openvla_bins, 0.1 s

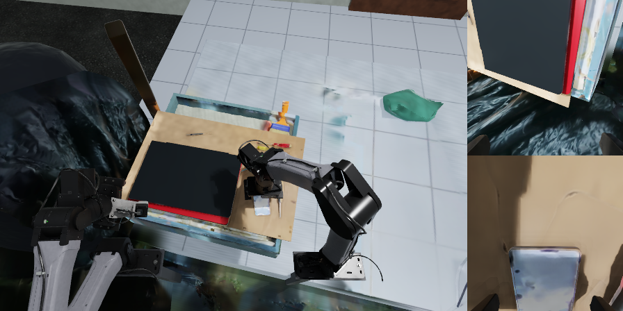R 97 137 933, 2 48 88, 100 -4 0, 77. L -323 125 772, 10 -2 99, -12 99 3, 92. Camera 914, -2 -47 -88

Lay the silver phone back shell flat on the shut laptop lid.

128 129 128 128 128 127 210 128 128 128 128 128 128 254
